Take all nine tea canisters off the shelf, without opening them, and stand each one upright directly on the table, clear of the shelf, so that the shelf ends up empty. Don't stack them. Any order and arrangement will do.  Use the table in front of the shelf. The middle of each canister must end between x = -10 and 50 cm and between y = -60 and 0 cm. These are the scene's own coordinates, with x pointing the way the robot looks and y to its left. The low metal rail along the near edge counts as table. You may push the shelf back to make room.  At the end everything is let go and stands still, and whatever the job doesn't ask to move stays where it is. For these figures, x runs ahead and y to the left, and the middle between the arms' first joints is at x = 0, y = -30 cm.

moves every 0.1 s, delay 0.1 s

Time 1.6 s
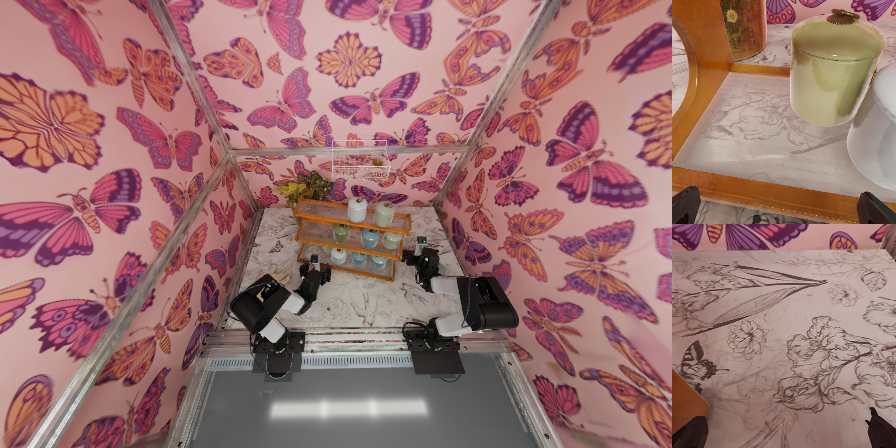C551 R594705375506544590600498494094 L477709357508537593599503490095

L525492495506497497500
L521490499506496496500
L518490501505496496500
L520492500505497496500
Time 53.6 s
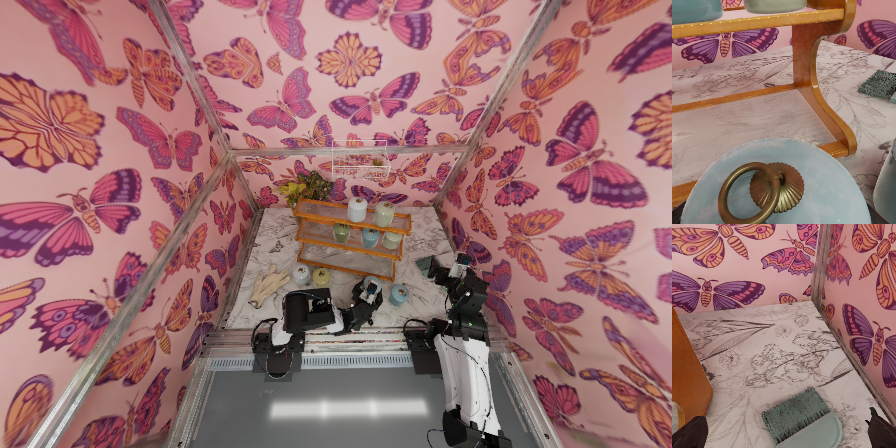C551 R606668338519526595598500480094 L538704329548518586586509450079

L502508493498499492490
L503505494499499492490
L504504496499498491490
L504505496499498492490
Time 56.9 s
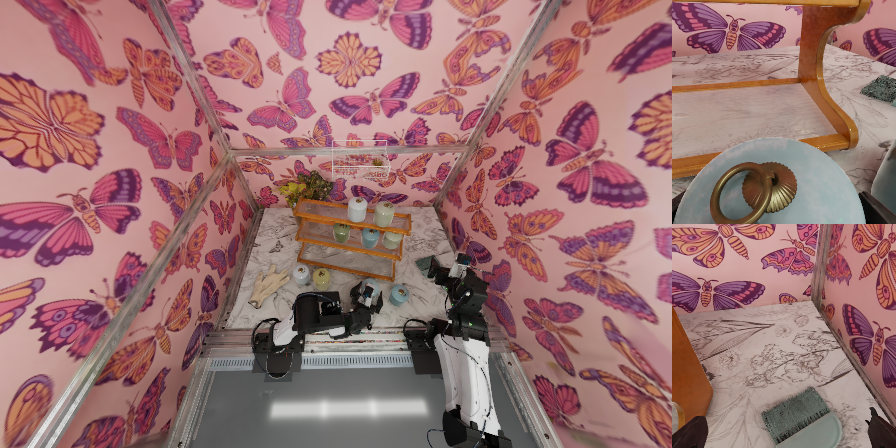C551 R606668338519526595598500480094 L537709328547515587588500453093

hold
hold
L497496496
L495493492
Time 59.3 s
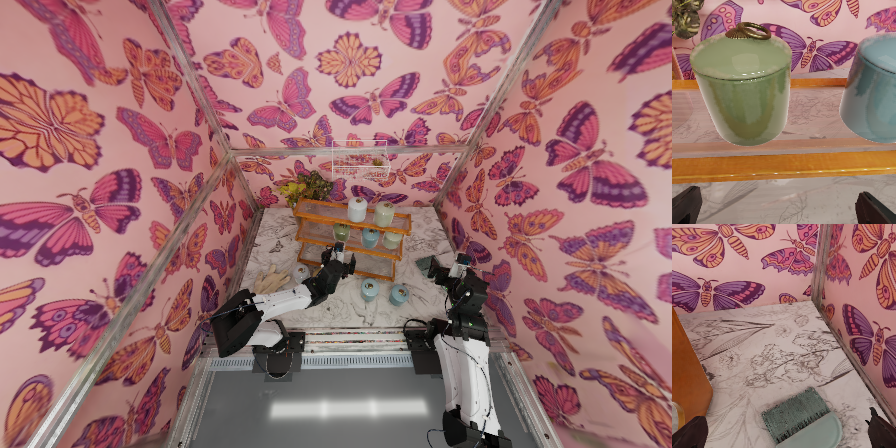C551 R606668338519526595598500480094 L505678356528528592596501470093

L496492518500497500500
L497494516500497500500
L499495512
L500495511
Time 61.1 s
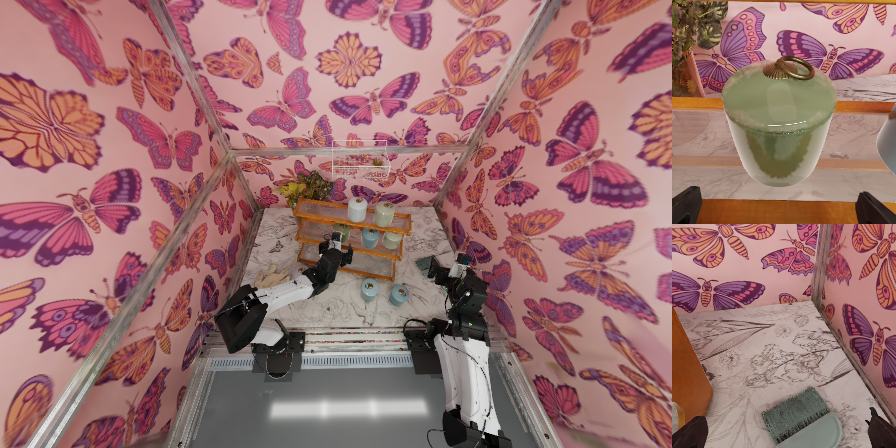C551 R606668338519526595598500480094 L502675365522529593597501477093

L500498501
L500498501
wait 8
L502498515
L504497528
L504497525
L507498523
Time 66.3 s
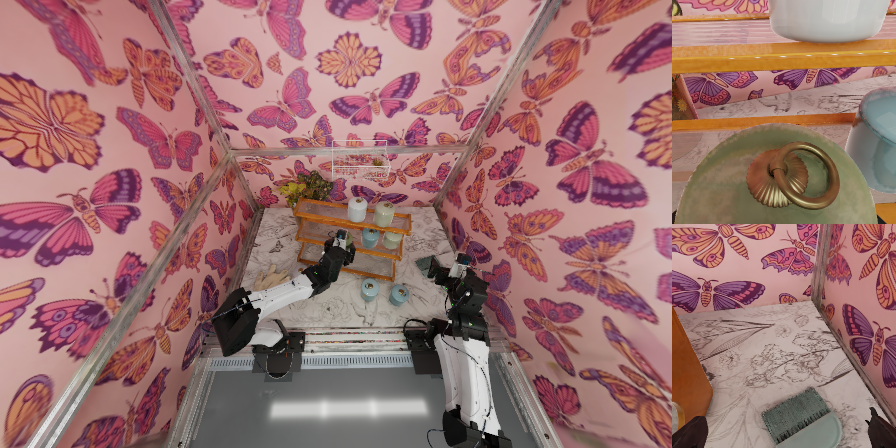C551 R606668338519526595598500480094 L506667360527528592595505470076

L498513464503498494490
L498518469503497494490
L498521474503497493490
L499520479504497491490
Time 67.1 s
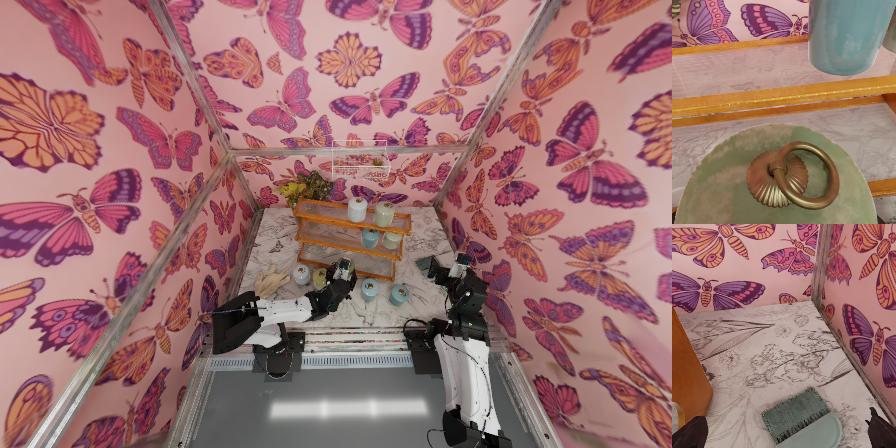C551 R606668338519526595598500480094 L508687341530530590594509466076

L501526486503497490490
L499517490503497491490
L497516491502497491490
L497514492503497489490
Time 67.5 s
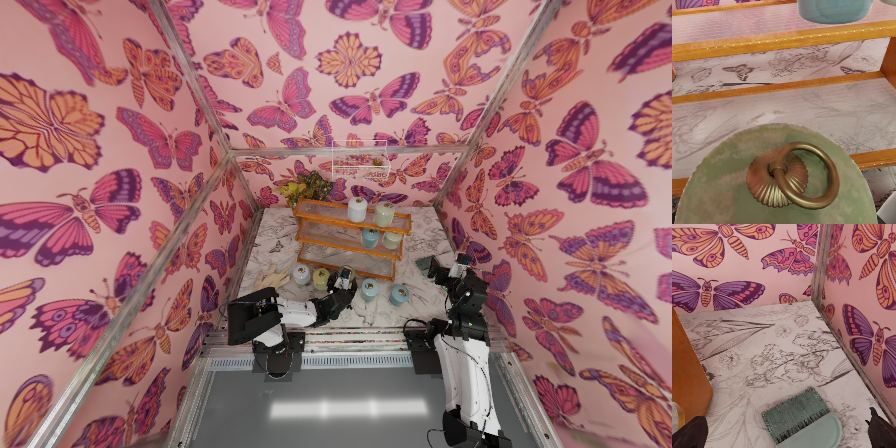C551 R606668338519526595598500480094 L509698337531531590593509465076

L497520490502497490490
L496517491501497492490
L496510494501497491490
L496504497502496490490
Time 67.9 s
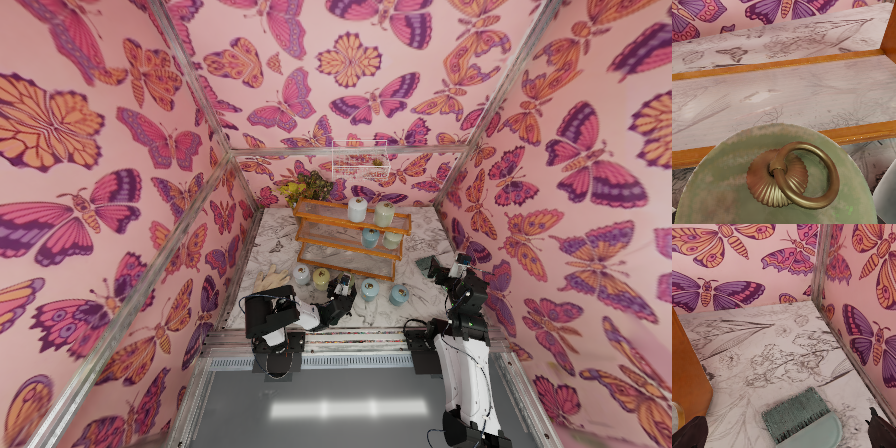C551 R606668338519526595598500480094 L509706334532532589593508464076

L495507497501496492490
L494508496501496494490
L494504497501497494490
L494502498501497494490
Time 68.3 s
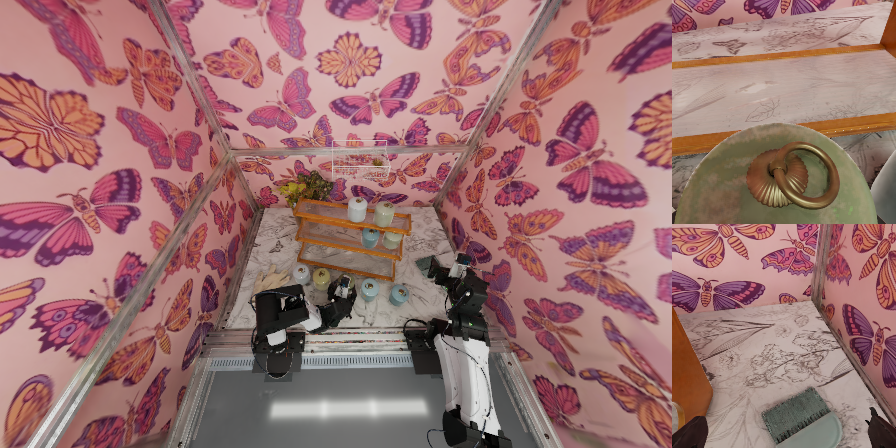C551 R606668338519526595598500480094 L510710333532532589593506464076

L493502498501497494490
L494504498501497495490
L493504498501497495490
L494503498501497495490
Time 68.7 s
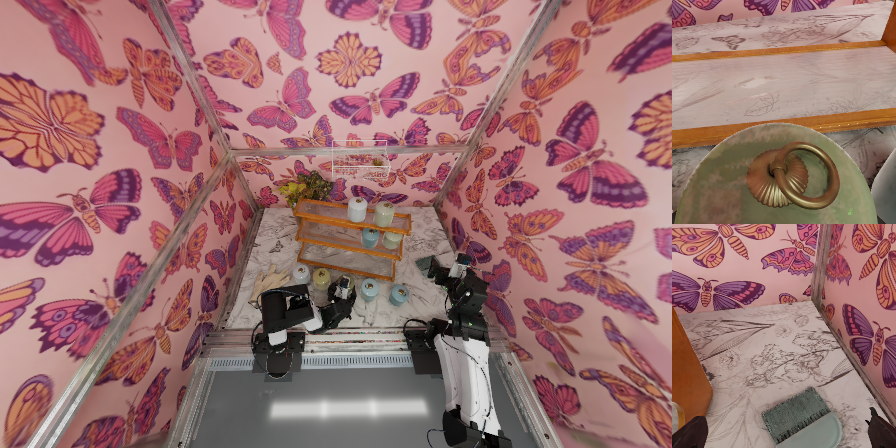C551 R606668338519526595598500480094 L509712333532532589593505464076

L493503498501497496490
L493503497501498497490
L493502497501498498490
L492502497
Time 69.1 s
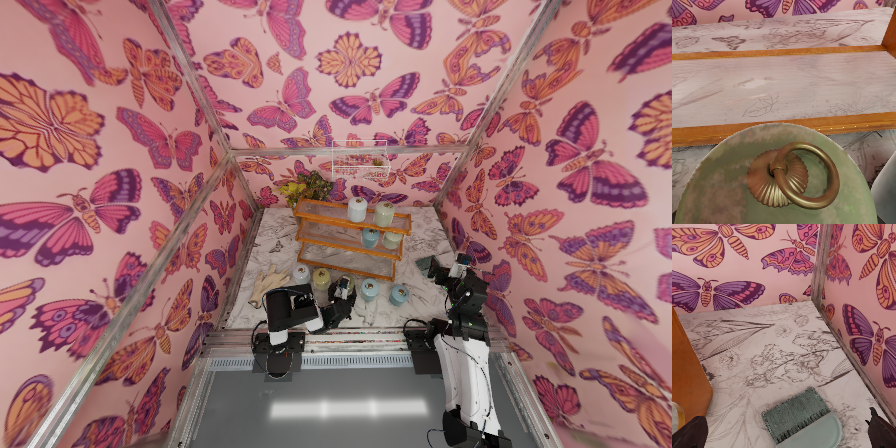C551 R606668338519526595598500480094 L510713334532531590594502465076

L492503497
L492503497
L492502497
L492502497
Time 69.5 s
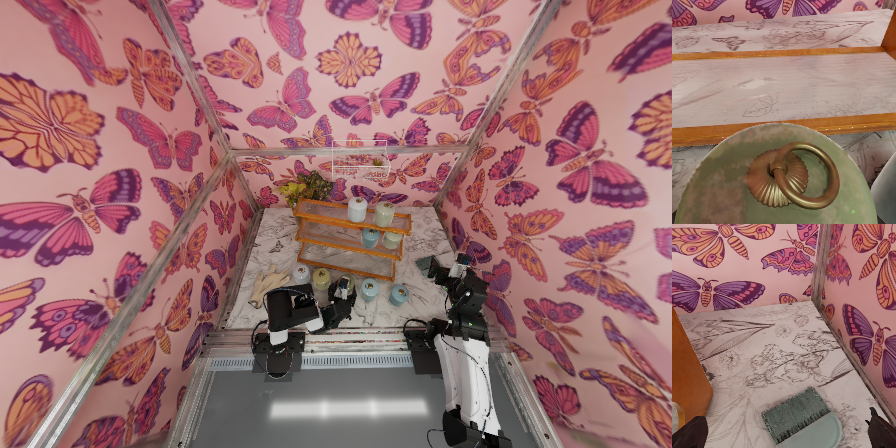C551 R606668338519526595598500480094 L510713334533530590594502465076

L492503497
L492503496
L492503497
L492503497
L492502497
L492502497
L496500498
L500498500
L500498500500499500519
L500498500500499500519
L497499499500499499515
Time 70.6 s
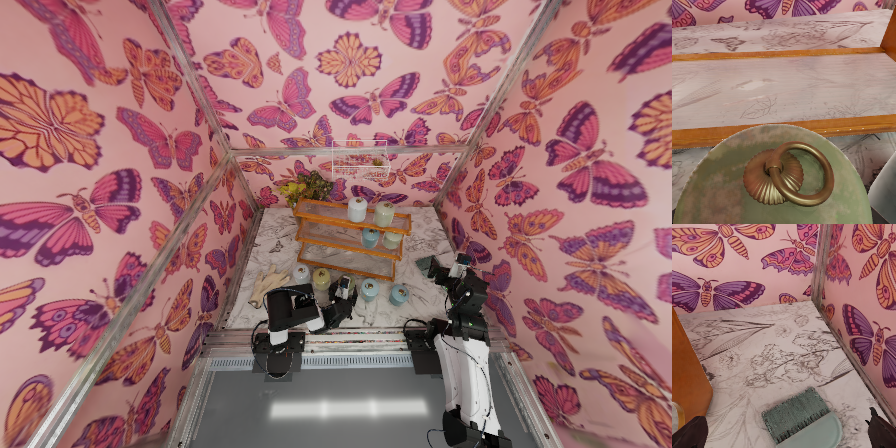C551 R606668338519526595598500480094 L511712334533530590594502465086

L495501498
L494502497
L494502497
L492499491
L490497485501500500500
L486481478502500500500
L481470474504499500500
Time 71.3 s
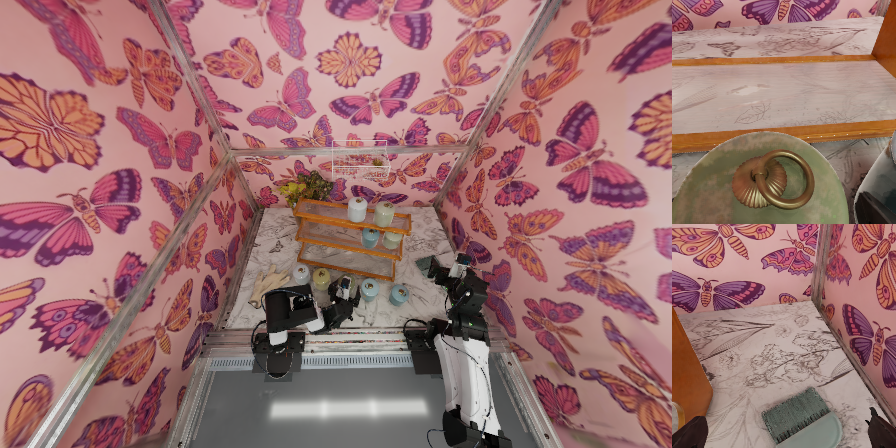C551 R606668338519526595598500480094 L512710332534528590593500464093

L492457494503497500500
L502457515501496502500
L513466534498495507500
L521473540496497511500
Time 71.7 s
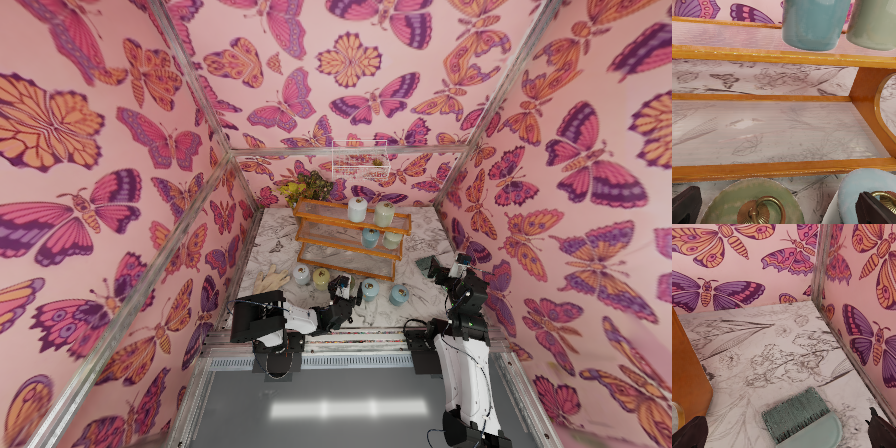C551 R606668338519526595598500480094 L514692332535520592594493466093

L527480540495501512500
L530484540494502512500
L530491539494503513500
L530493537494504512500
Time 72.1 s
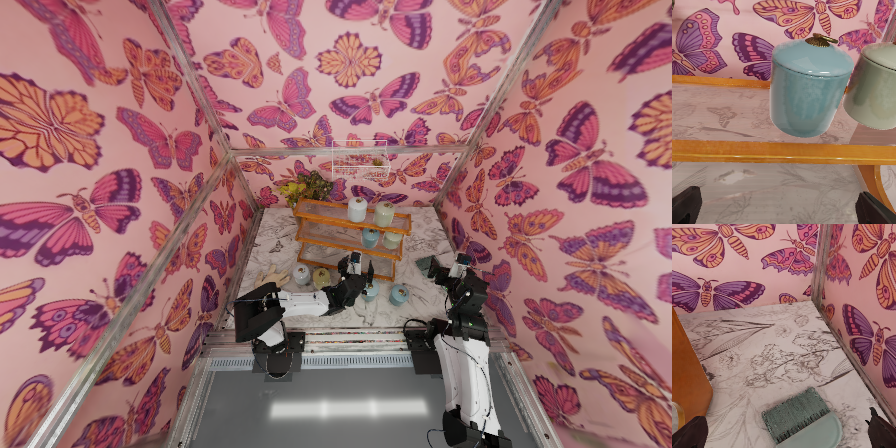C551 R606668338519526595598500480094 L524676348530521593595493470093

L522499527495504510500
L515505518495504509500
L507513507496503509500
L503516501496503508500
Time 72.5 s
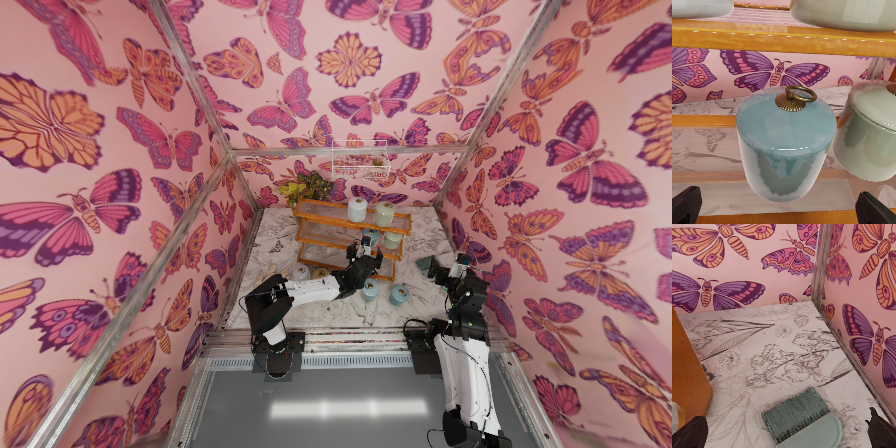C551 R606668338519526595598500480094 L532670358531524592595496469093

L501516499497502506500
L500514499497501505500
L499513499497501504500
L499512499498501504500
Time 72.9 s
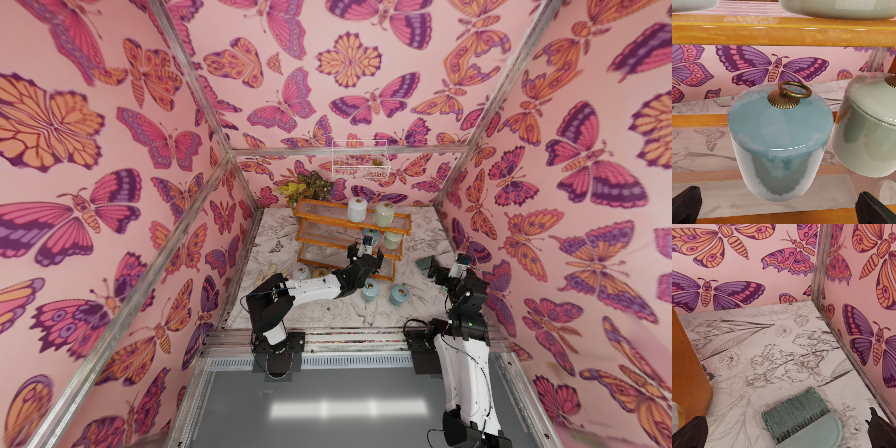C551 R606668338519526595598500480094 L532671358532526591595499467093

L499512500498501503500
L499511500498500503500
L499511500498500503500
L499511500498500503500
L499511500498500503500
L499511500498500503500
L499511500498500503500
L499510500498500502500
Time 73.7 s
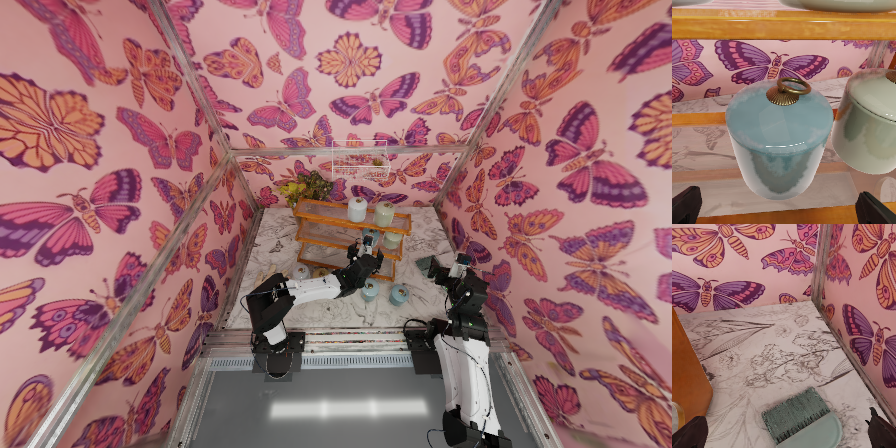C551 R606668338519526595598500480094 L532672358532527591594500467093

L499507499
L499504499
L499503499
L499503499
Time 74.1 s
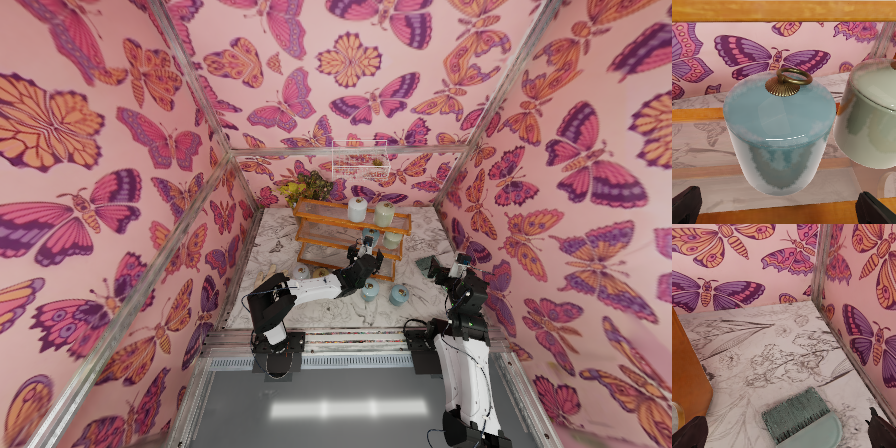C551 R606668338519526595598500480094 L532673358531528591594501467093

L499503499
L499503499
L499503499
L499503499
L499503499
L499503499
L499502499
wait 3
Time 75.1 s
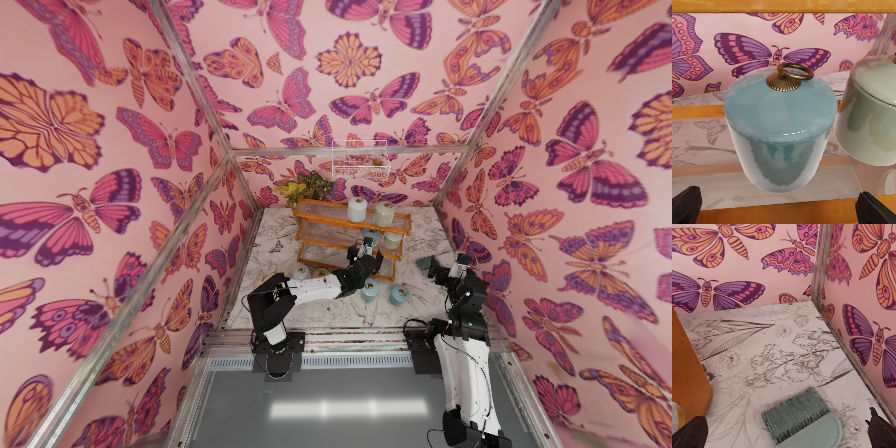C551 R606668338519526595598500480094 L532674358531529591594501467093

L503500513
L507499526
L507498525
L511492526
L513488522502502499500
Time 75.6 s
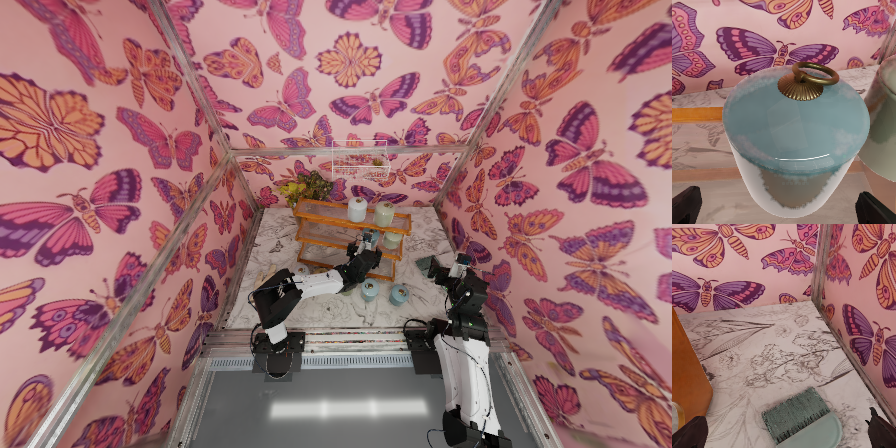C551 R606668338519526595598500480094 L532677364529531591595501469093

L515487524503502499500
L511491518
L509493515
L509491513
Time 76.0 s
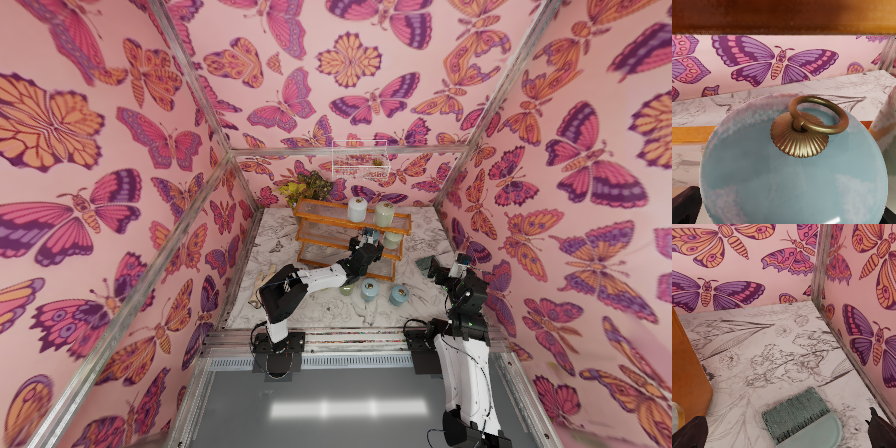C551 R606668338519526595598500480094 L534676370530530590595500468093

L509488512
L506490509502501500465
L504494506502501501465
L503495505501501501481
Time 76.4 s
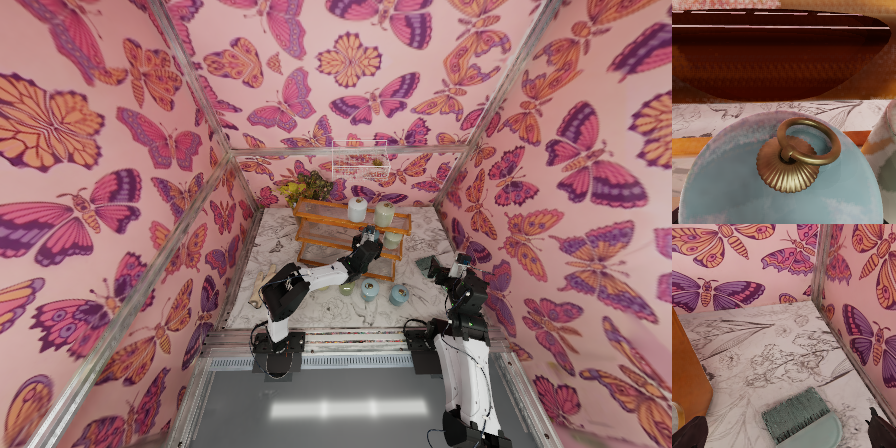C551 R606668338519526595598500480094 L536675372531529590595500467077

L502496505501500501484
L502495505501500501484
L502495505501500501484
L502487504503500501490
L502479503504500500490
L502480503504500500490
L502480503504500500490
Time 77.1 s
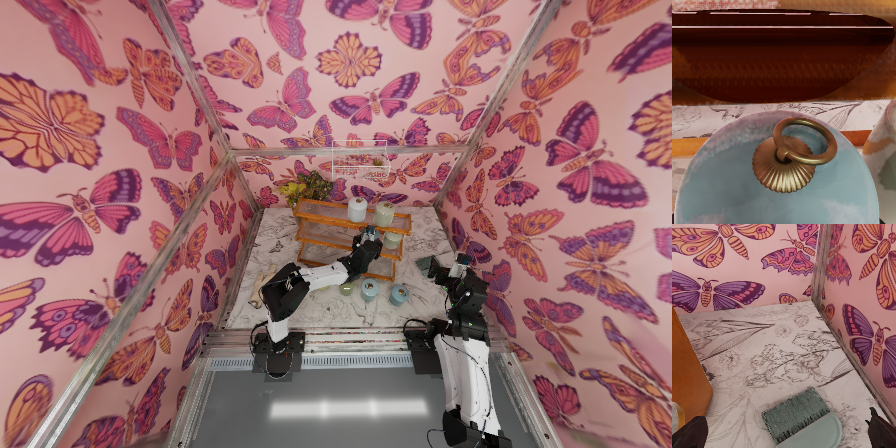C551 R606668338519526595598500480094 L536675372531530590595500467075

L502480503504500499490
L502480503504500499490
L502480503504500499490
L502480503504500499490
L502480503504500499490
L502480503504500499490
L502480503504500499490
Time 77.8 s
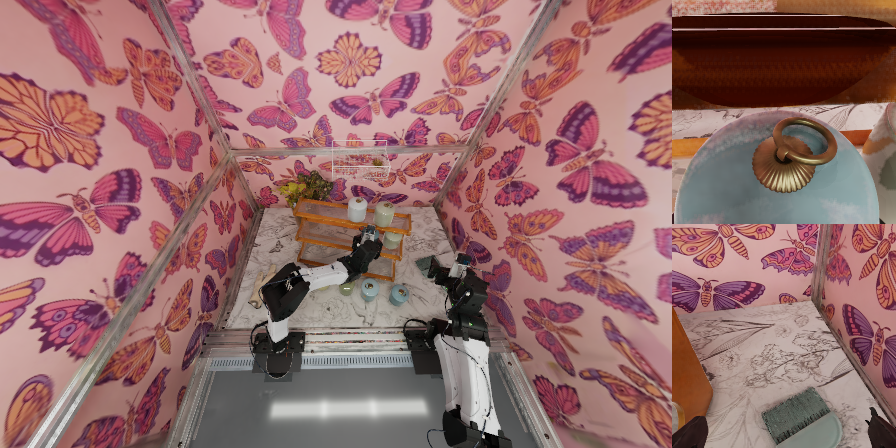C551 R606668338519526595598500480094 L536675372531530590594501467075

L502481503504500498490
L502481503504500496490
L501483503504500495490
L501483502504500495490
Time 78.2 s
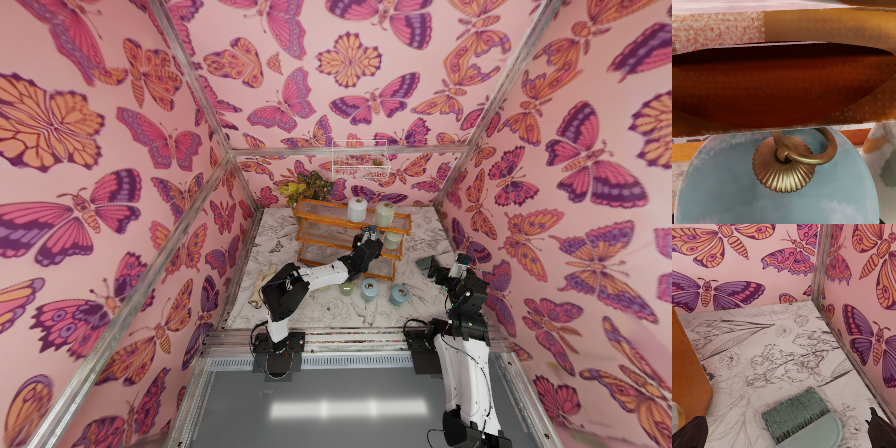C551 R606668338519526595598500480094 L536674372531531590594504466075

L501483502503500495490
L502483502503499495490
L502483502503499494490
L502482502504499494490
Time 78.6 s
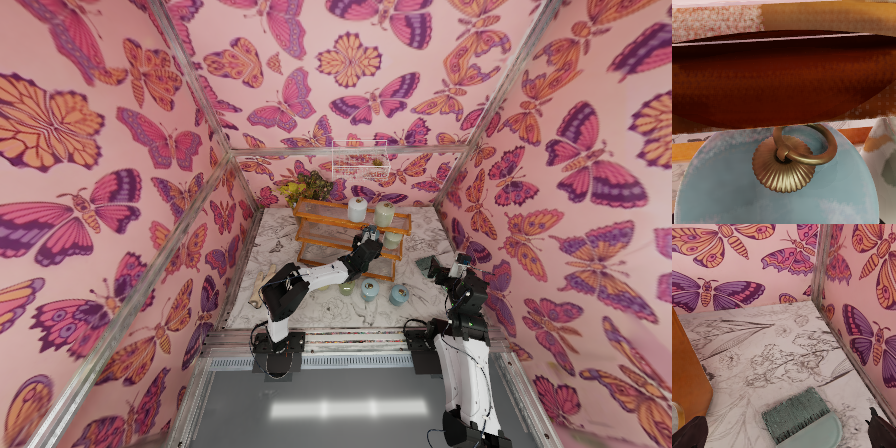C551 R606668338519526595598500480094 L536674372531531590594505466075

L501483502504499494490
L501483502504499494490
L501483502504499494490
L501483502504499494490
L501474501505499494490
L502465499505499493490
L500466490505499494490
L498470481504499495490
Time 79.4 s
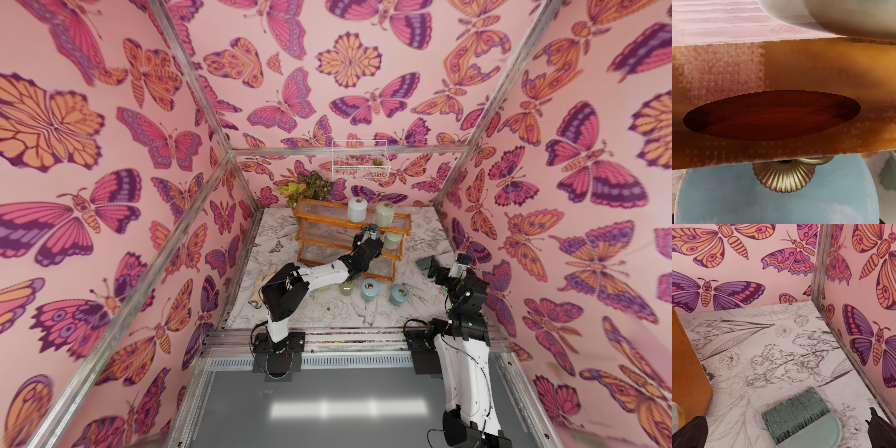C551 R606668338519526595598500480094 L537672373531530590594504466075

L499477467503499496490
L504485456502500497490
L505494451
L502496465
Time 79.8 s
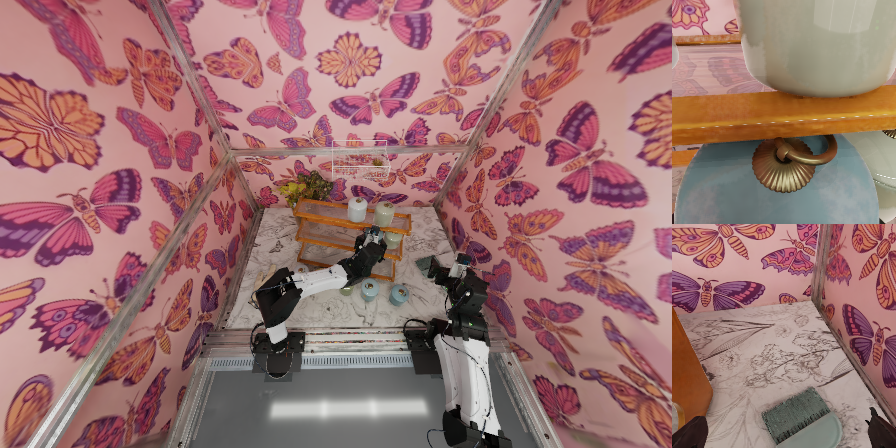C551 R606668338519526595598500480094 L539666364533526591594503465075

L500498467499497498490
L499501466499497498490
L500505459499496498490
L500504465
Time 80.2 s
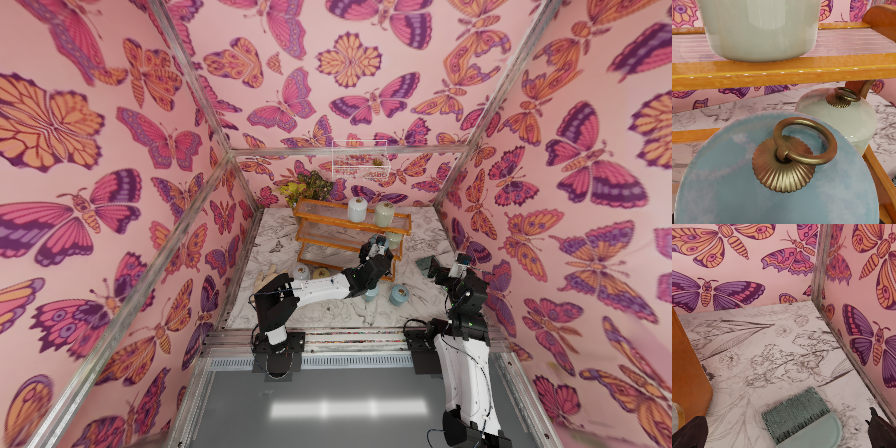C551 R606668338519526595598500480094 L542665353534525591593503464075

L500507466499497499490
L498509466499497499490
L498513463499496499490
L497512468500497500490
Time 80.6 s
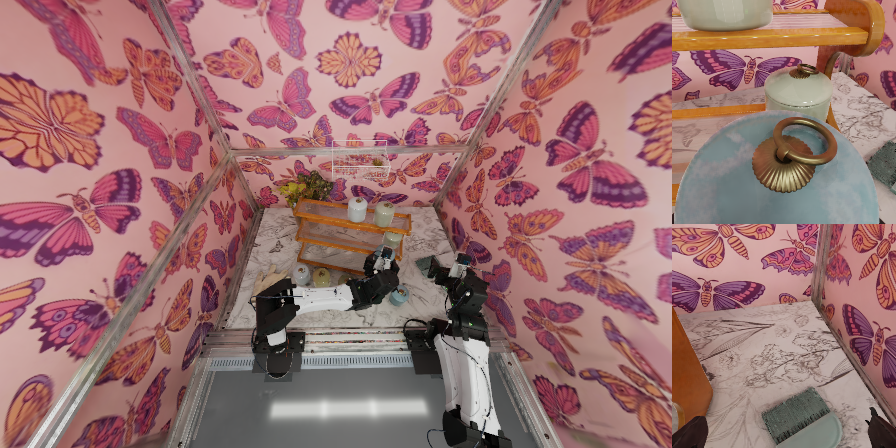C551 R606668338519526595598500480094 L546667341536525590593502463075

L498515468
L497520469500496500490
L498525465500496500490
L498525472500496501490
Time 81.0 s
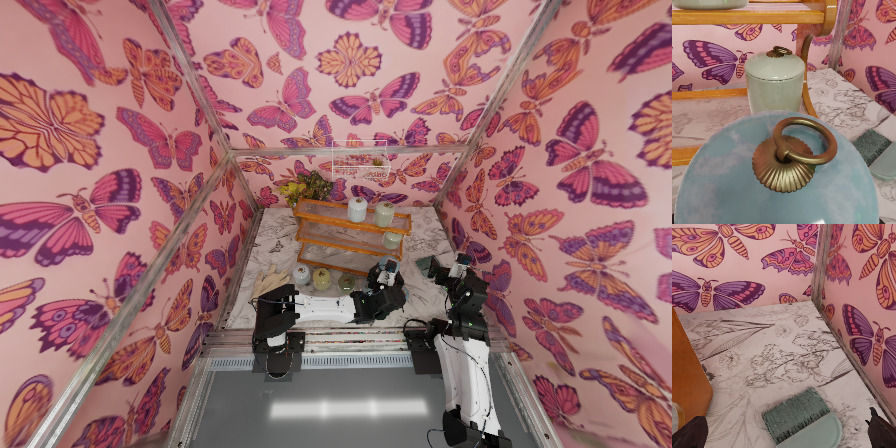C551 R606668338519526595598500480094 L548669330537524590592500461075

L498532472500497503490
L497538473500496504490
L496542469500496504490
L495536475500496504490
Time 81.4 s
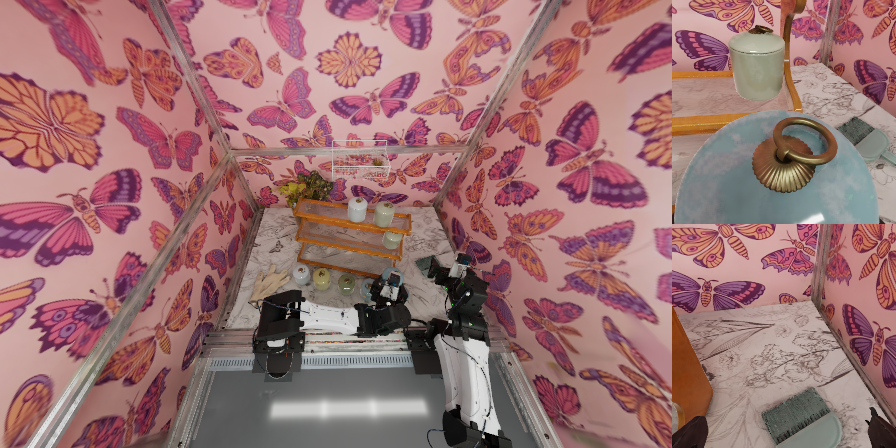C551 R606668338519526595598500480094 L551674320539524589592498461075

L493540477500496504490
L490543481501494504490
L489549480502493504490
L489543484502494505490
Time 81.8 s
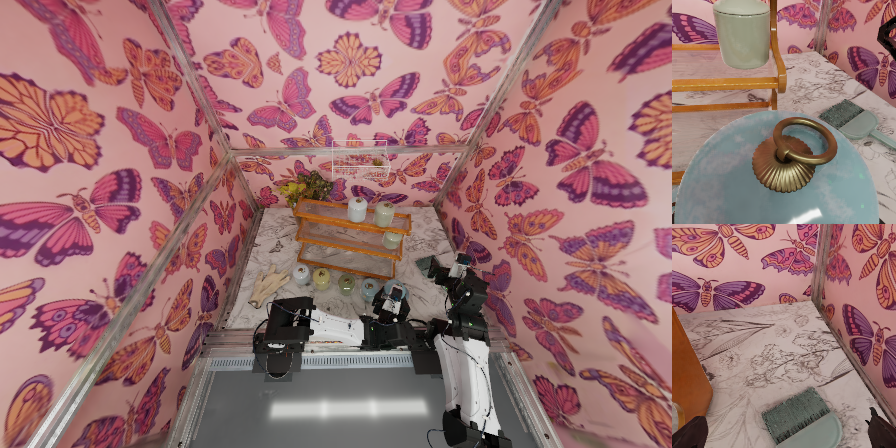C551 R606668338519526595598500480094 L553682312539525589592497460075

L487545488501495505490
L484546494501494504490
L483549496501493504490
L484544497502494505490
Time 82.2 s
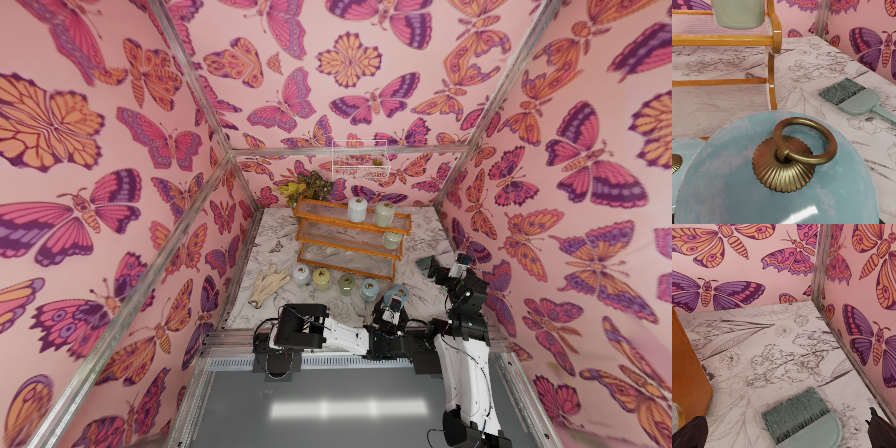C551 R606668338519526595598500480094 L553694307538527589592498462075

L485538497501495504490
L485531498502495503490
L485529500502496503490
L484529500502496505490
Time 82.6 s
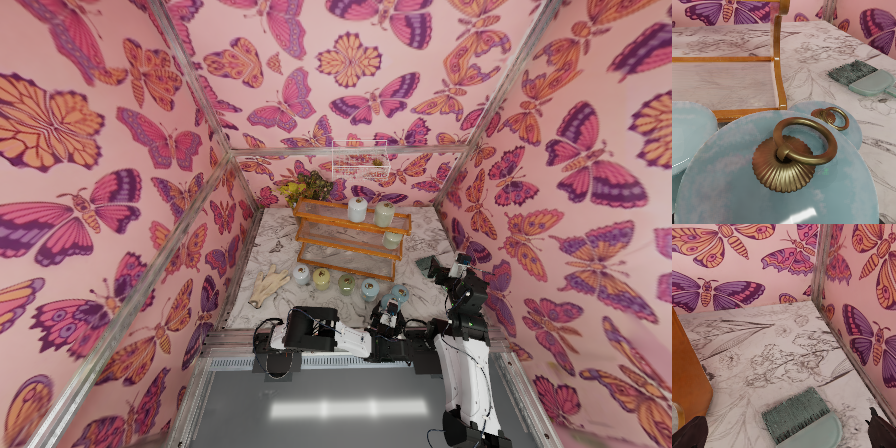C551 R606668338519526595598500480094 L552703306536529589593497464075

L484524500503496505490
L486521500503497505490
L486520500503497505490
L486521500503497505490
